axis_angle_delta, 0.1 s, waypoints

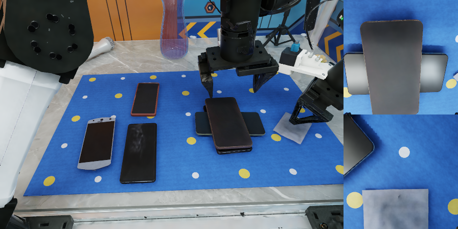R 231 -271 67, 24 24 -94, 73 -69 1, 93. L 242 -107 118, 8 -13 -99, -1 -99 13, 90. Camera -108 26 392, 72 0 -70, -3 -100 -3

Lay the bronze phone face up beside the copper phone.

right position: -0.6 -0.6 1.3; rotation: -0.40 0.83 -0.40 4.3; gripper: 9.4
left position: -0.1 0.2 0.0; rotation: 0.73 0.30 0.62 0.8; gripper: 9.0
